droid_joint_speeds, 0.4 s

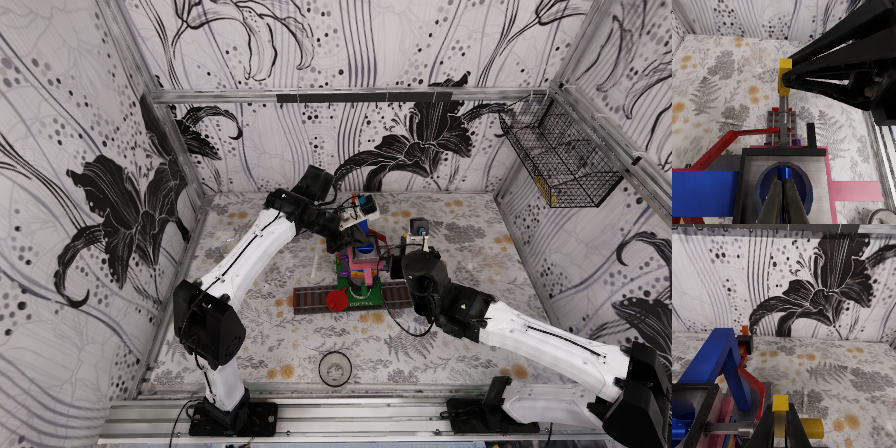R joints 53 69 52 -5 48 16, 314 -104 296, 97 4 -24, 5 -100 0, 9. L joints -28 103 104 -57 44 42, 321 -7 288, 3 -78 -63, -100 -7 3, 3. Camera -129 58 897, 64 0 -77, -1 -100 -1

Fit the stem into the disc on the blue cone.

[0.02, 0.02, 0.03, -0.02, 0.02, 0.01, 1.00, 0.00, 0.00, 0.00, 0.00, 0.00, 0.00, 1.00]
